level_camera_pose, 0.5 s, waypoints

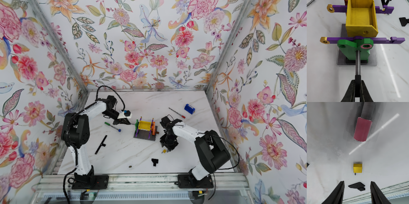R 81 852 306, -19 97 -18, 71 1 -71, 42. L -182 799 466, 69 71 -13, -17 -1 -98, 9. Camera 901, 0 77 64, 100 0 0
R520713326481597482571501429042 L454700366569571487483499402009

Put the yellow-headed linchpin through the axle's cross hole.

R520713326481596482571501429043 L458700366569571488483500401000
